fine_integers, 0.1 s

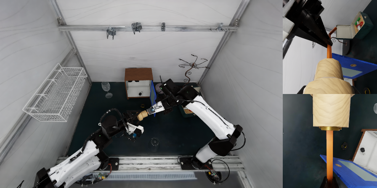R 252 -38 286, 23 43 -87, 80 42 42, 6. L 206 68 281, 55 -83 -7, -29 -11 -95, 54. Camera -130 65 883, 64 -1 -77, -1 -100 1
25210,-3828,28608,-14945,-26392,-7905,602,20647,6751,28074,-9383,19603,-20022,5362

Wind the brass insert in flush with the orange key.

25224,-3828,28580,-14945,-26397,-7891,0,20043,6488,27196,-16371,19638,-22005,1266
